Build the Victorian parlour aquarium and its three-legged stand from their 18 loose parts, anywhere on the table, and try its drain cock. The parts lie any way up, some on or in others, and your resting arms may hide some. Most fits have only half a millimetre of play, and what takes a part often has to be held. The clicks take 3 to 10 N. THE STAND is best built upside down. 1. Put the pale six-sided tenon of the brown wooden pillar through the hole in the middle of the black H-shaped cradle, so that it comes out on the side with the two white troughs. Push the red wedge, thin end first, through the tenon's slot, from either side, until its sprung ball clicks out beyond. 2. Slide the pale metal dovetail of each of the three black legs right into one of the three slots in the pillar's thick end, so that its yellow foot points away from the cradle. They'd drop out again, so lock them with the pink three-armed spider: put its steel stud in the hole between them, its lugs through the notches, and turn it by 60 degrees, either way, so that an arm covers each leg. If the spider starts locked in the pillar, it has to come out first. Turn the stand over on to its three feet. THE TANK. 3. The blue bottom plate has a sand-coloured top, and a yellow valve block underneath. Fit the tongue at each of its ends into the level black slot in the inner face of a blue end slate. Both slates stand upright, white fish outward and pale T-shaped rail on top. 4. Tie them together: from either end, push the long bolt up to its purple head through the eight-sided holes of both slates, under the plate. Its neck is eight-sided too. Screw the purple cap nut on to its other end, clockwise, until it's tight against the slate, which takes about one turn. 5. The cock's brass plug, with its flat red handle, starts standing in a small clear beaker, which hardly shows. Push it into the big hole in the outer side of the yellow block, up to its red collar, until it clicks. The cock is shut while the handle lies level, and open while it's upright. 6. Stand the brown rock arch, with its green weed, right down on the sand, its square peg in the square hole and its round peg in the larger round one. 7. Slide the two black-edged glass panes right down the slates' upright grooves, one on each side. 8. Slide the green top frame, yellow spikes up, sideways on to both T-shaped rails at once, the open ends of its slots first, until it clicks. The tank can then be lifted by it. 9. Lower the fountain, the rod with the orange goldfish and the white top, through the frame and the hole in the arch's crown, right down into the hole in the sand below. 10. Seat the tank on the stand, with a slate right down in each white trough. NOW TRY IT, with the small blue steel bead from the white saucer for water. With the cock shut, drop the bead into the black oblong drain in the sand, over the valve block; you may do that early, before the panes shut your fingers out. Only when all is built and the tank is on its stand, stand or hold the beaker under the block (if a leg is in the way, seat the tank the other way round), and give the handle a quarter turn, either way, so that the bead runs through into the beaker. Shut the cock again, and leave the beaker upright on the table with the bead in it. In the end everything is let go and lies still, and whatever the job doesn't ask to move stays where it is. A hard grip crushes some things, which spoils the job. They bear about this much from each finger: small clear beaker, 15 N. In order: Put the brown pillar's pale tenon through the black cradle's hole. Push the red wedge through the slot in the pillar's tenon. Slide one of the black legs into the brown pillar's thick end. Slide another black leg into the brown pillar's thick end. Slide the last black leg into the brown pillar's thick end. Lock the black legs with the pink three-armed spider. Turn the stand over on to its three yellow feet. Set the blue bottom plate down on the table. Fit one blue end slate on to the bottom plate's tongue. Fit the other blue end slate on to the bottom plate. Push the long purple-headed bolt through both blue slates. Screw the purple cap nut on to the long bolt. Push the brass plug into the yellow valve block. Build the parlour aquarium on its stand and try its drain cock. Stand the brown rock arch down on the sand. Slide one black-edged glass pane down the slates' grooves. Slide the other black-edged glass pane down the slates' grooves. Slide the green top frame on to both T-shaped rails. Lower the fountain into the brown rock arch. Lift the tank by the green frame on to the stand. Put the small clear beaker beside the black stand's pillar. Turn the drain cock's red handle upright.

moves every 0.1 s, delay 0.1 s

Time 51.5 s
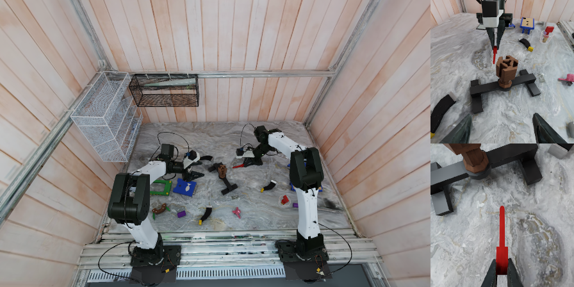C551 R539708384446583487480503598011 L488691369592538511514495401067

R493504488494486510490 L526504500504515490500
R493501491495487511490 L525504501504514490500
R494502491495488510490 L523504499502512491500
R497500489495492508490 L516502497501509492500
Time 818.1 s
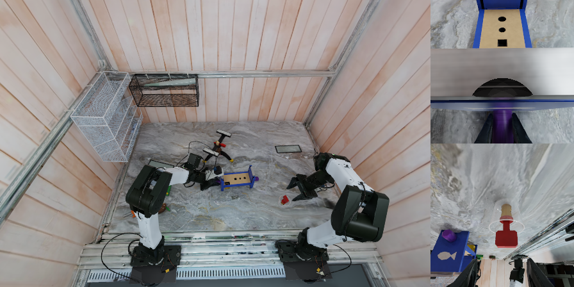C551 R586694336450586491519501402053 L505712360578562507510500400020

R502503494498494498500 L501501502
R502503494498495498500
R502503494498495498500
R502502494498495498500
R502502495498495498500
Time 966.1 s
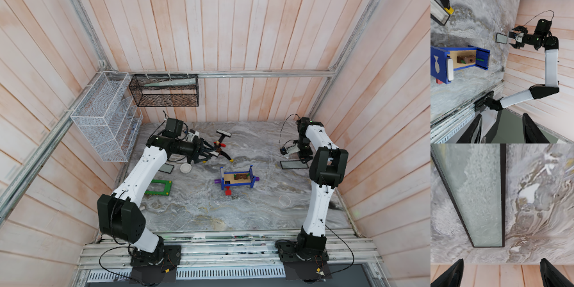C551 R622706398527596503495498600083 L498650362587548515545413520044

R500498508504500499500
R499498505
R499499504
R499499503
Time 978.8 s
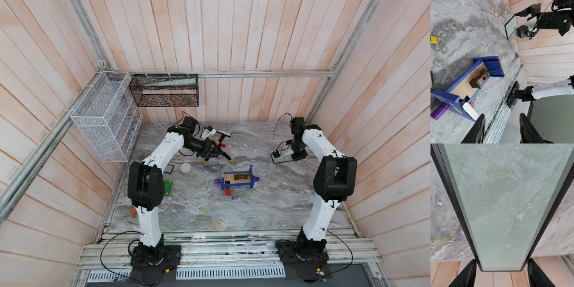C551 R601693389521596520476485596055 L508667372588547490543414471038

R467467486505493500490 L512505500502504496500
R467469485505493500490 L510500500502503496500
R462467484506492501490 L510500498501502497500
R470470486505494500490 L509501496499502497500
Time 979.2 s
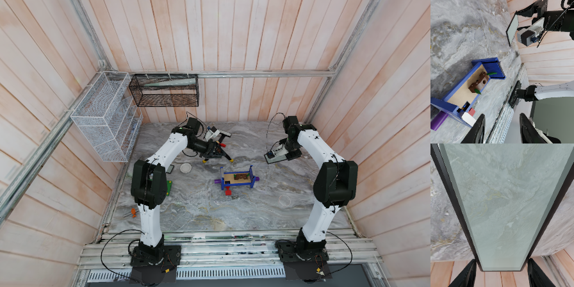C551 R590687388517595526468480593055 L511669373588546490541415467038

R468470487506493501490 L506502496498501498500
R467472486506493501490 L504502496497501498500
R461471485507491502490 L503502496497501498500
R468473487506493501490 L502501496497501498500
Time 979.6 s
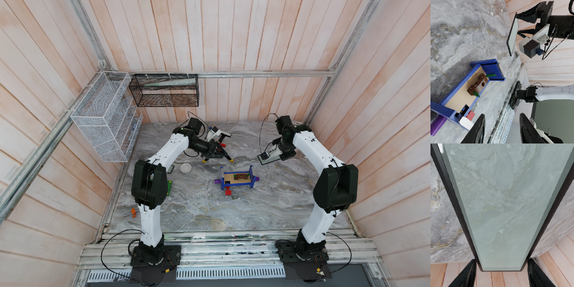C551 R582684386514594531461477589055 L512669373588546490540415466038

R467473489507493502490 L502501496497501498500
R466475489508493503490 L502501496497501498500
R460474488509492503490 L502502496497501498500
R467475489508493503490 L502502496497501498500
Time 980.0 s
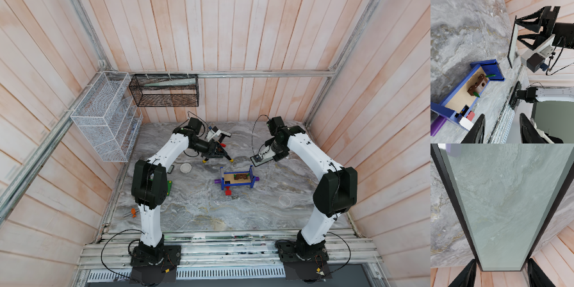C551 R571681384509593535453473584055 L512669374588546490540415466038

R466475491508493504490 L502502495496501498500
R465478491509493504490 L502501495496501499500
R459479489509492504490 L502501495497501499500
R467479490508493504490 L502501495497501498500
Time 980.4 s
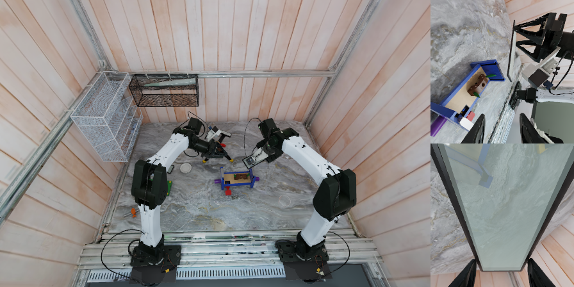C551 R559680382503592540446468578055 L512669374588546490540415466038

R466478492509493505490 L502501495497501498500
R465479492510493506490 L502501495496501499500
R461479491510492506490 L502500495497501499500
R466478492509493505490 L502500496497501498500
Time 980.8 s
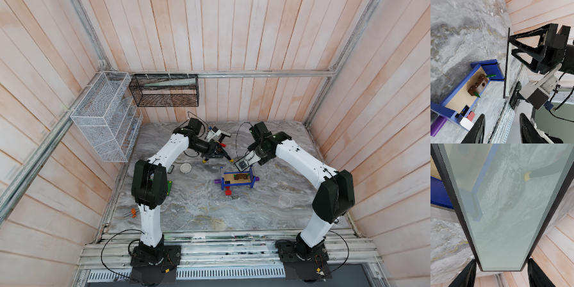C551 R546680379494590543439463570055 L512669374588546490540415466038

R471477494509495505490 L502500495497501498500
R476478495508496505490 L502500495497501498500
R477479495507496505490 L502500495497501498500
R478480494506496505490 L502500495497501498500
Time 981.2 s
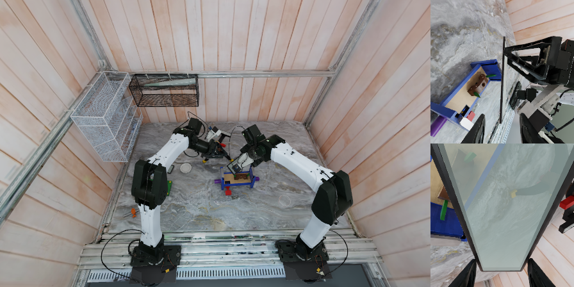C551 R538679378489588546436458564055 L512669374588546490540415466038

R481481495506497505490 L502500495497501498500
R484482496505497504490 L502500496497501499500
R486483496505498504490 L502499497
R486484495505498504490 L502499498
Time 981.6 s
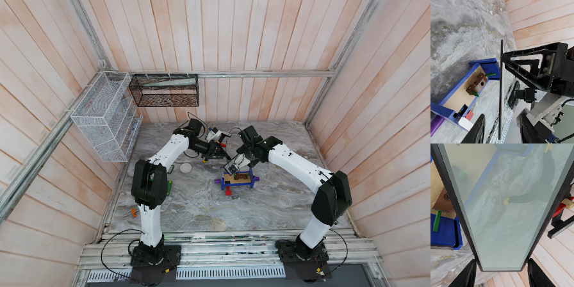C551 R534678378485587548435455561055 L512670373589545489539414468038

R486484496505498504490 L501499499
R486485495505498503490
R489484496504498503490
R492485496504499503490
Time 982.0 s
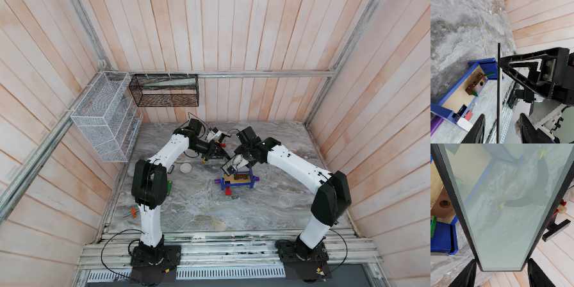C551 R531678377483586548434453559055 L512669373589545488539414468038

R494485497503500502490
R495486497503500502490
R495485497503500502490
R495485497503500502490
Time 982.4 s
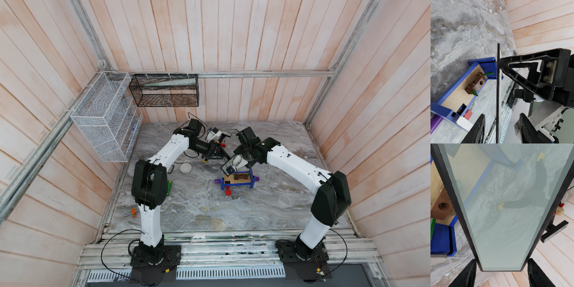C551 R531678377483586548434453559055 L512669372589545488539413469038

R495485497503500502490
R495485497503500502490
R495485497503500502490
R496486498503500502490
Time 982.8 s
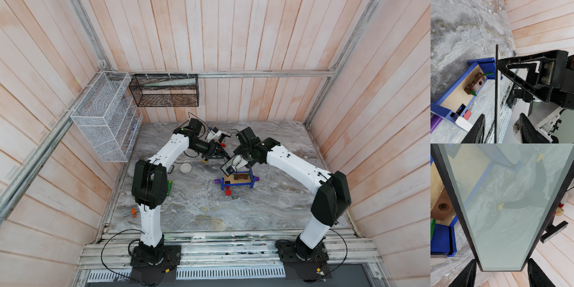C551 R530678377482586548434453559055 L512669372589544488539413469038

R498486499503501502490
R500486500503501502490
R501486501503501501490
R501486501503501501490
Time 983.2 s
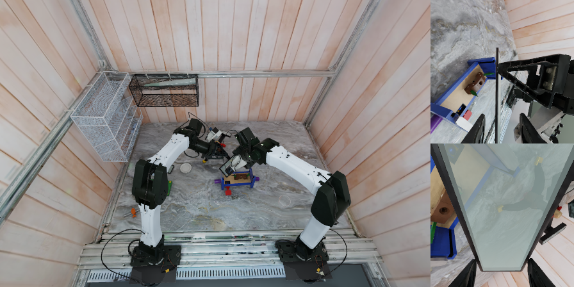C551 R530678376482586548434453559055 L512669372589544488539413469038

R501486501503501501490
R501487500503501501490
R501488500503500501490
R501488500503500501490
R501488500503500501490
R501488500503500501490
R501488500503500501490
R501489500
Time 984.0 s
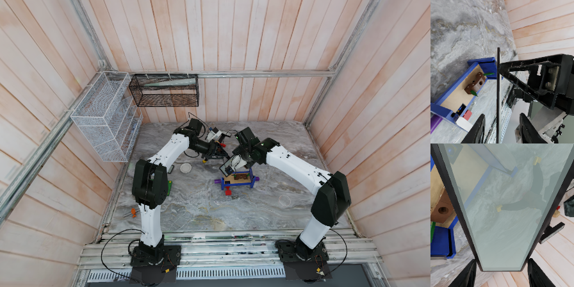C551 R530676376481585549434452558055 L512669372589544488539413469038

R501492501
R501497501
hold
hold
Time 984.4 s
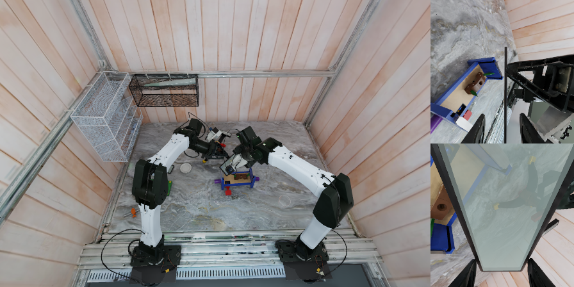C551 R530674376480584551435450557055 L512669372589544488539413469038

hold
L507502498
L513504496
L514505496
L512508496
L508508499499498501500
L507508500499497502500
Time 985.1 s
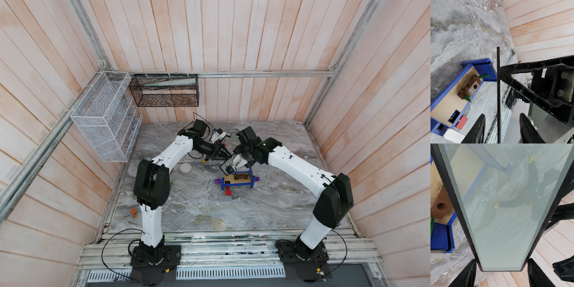C551 R530674376481584551435450557055 L518670371589543486537413467038

L504506501499497502500
L504508500499497502500
L503509501499497502500
L504511501499497503500
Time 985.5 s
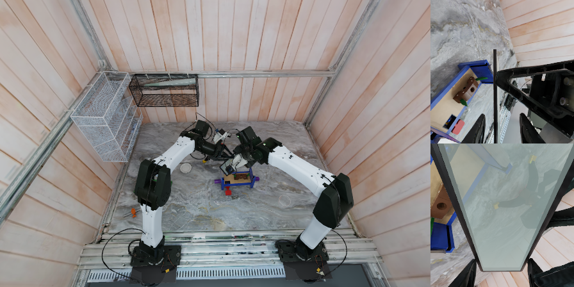C551 R530674376481584551435450557055 L520671370589542486536413467038

L505510501500497503500
L503509501500497503500
L500509502499497503500
L498509503499496503500
